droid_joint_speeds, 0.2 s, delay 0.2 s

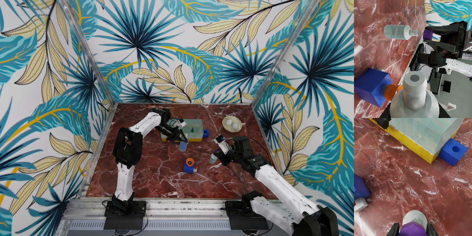R joints 18 55 34 -26 -14 -16, 255 -177 129, 53 45 -72, 64 -77 -1, 30. L joints -23 120 98 -73 66 7, 299 8 166, -40 -82 -41, -19 -37 91, 40. Camera -106 55 889, 62 -1 -78, 0 -100 1

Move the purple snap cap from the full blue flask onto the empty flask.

[0.00, -0.01, -0.01, 0.00, 0.01, 0.00, 0.79, -0.01, 0.03, 0.08, 0.06, -0.01, -0.53, 0.69]
